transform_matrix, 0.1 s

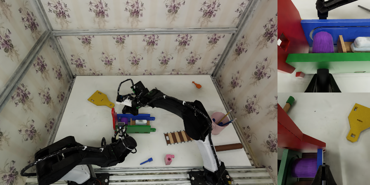R 348 134 110, 3 72 -70, 100 -4 0, 5. L 236 141 45, 87 -3 -50, -3 -100 1, 19. Camera -149 59 875, 64 -2 -77, -2 -100 0
right matrix: 0.027 0.999 0.026 0.348 0.696 -0.038 0.717 0.134 0.717 -0.001 -0.697 0.110; gripper: 0.005
left matrix: 0.498 -0.031 0.866 0.236 -0.010 -0.999 -0.030 0.141 0.867 0.006 -0.498 0.045; gripper: 0.019

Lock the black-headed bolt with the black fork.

right matrix: 0.019 0.999 0.035 0.351 0.688 -0.039 0.725 0.135 0.726 0.010 -0.688 0.115; gripper: 0.036
left matrix: 0.499 -0.025 0.866 0.236 -0.008 -1.000 -0.024 0.141 0.867 0.005 -0.499 0.044; gripper: 0.050
